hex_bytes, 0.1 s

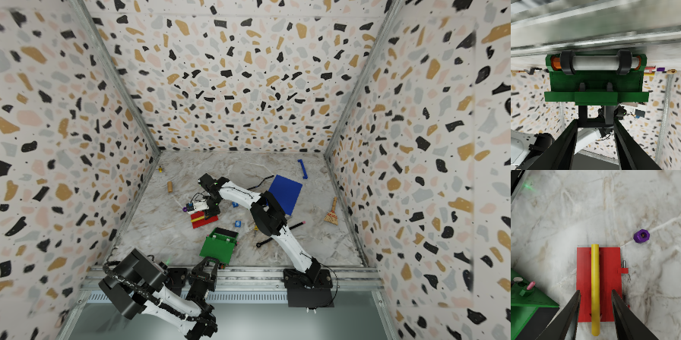R -218 826 399, -47 86 -19, -39 -1 92, 42. L -147 784 179, 22 30 93, -97 1 23, 47. Camera 872, 3 76 64, 100 -4 0

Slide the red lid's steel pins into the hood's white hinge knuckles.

8038028228008008008BD800800800800800800F91
